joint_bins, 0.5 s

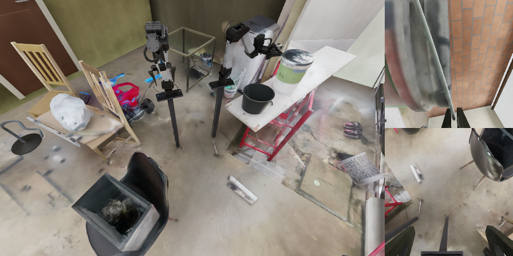R joints -14 76 99 -85 -7 -11, 269 -274 321, 49 0 -87, -1 -100 -1, 92. L joints 93 92 39 69 68 -99, 136 592 265, 91 40 10, -5 -13 99, 9. Camera 981 -344 810, -59 18 -79, 31 95 -1

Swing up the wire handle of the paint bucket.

128 128 128 128 128 128 255 114 106 151 45 100 149 23
